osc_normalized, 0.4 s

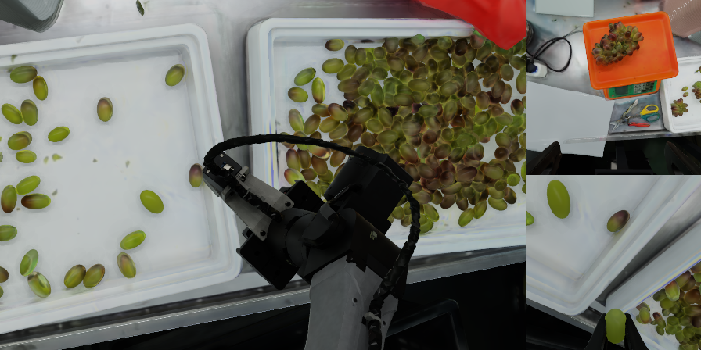R 282 -445 94, 4 -3 -100, 71 -71 5, 16. L 275 254 385, 47 -1 -88, 0 -100 2, 93. Camera 377 -51 1054, -4 -38 -92, -4 -92 39

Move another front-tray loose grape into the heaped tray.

[-0.018, -0.344, -0.026, -0.004, -0.012, -0.028, 0.66, 0.000, 0.000, 0.000, 0.000, 0.000, 0.000, -1.00]
